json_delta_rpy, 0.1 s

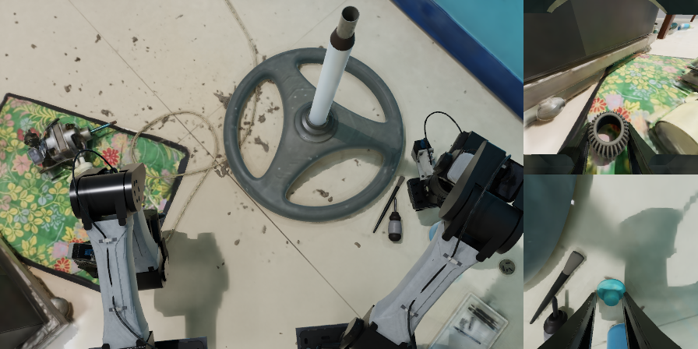R 282 -405 13, 0 0 -100, 9 -100 0, 36. L 220 347 35, 15 92 -36, 99 -17 -1, 46. Camera 107 -25 1145, 23 -2 -97, -9 -100 0

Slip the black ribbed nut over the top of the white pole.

{"right": {"grip": 0.00}, "left": {"grip": 0.01}}
